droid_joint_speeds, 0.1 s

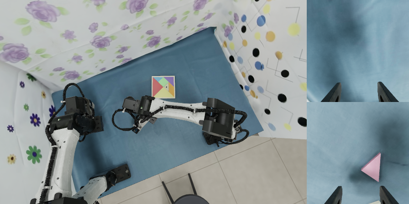R joints 56 122 90 -59 0 -69, 226 16 39, 0 -1 -100, 83 56 -1, 54. L joints -8 89 62 -63 0 1, 256 275 95, -1 1 -100, -16 -99 -1, 52. Camera 141 25 807, 18 -7 -98, -36 -93 0

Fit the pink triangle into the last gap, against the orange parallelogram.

[0.00, 0.08, 0.08, -0.01, 0.00, -0.16, 0.42, 0.08, 0.00, 0.01, -0.02, 0.00, -0.02, 0.44]
